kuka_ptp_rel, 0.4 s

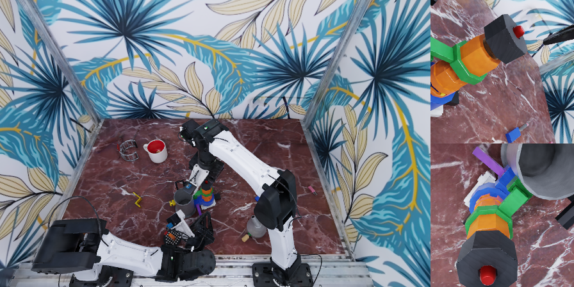R joints 43 114 116 -88 -1 -107, 283 -41 196, 2 6 -100, 51 86 6, 57. L joints -90 98 41 22 -71 -89, 158 -42 144, 94 -27 -20, 1 -58 81, 23. Camera -109 -65 883, 62 -1 -78, 0 -100 1

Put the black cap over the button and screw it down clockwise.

R: PTP_REL {A1 0.09, A2 -0.02, A3 -0.08, A4 0.05, A5 0.18, A6 -0.12}
R: GRIP(57.9)
L: GRIP(23.5)
